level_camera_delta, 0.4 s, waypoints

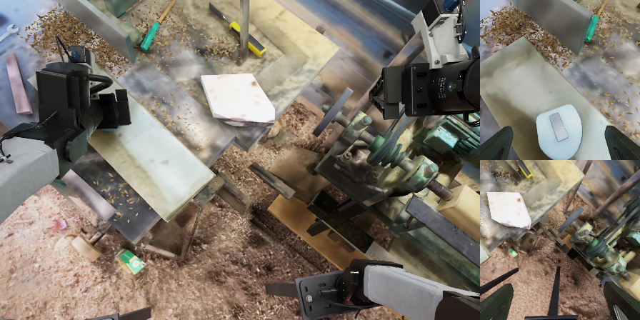R 287 421 273, -8 89 45, 99 2 14, 92. L -233 626 358, -5 69 72, 100 -1 8, 92. Camera 729, 8 93 35, 100 -9 0

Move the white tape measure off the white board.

L501562502501497501500
